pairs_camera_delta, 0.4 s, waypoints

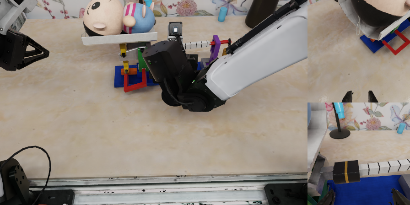R 51 -124 582, 3 -57 82, 100 1 -4, 74. L -248 -111 456, 41 -7 91, 84 42 -34, 21. Camera 481, -1 -63 -77

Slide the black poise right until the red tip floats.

R: position x=-7 y=-11 z=+10 rotation rx=+0.1 ry=-2.1 rz=-0.7 grip=-1 | L: position x=+0 y=+0 z=+0 rotation rx=+0.0 ry=+0.0 rz=-0.1 grip=+1
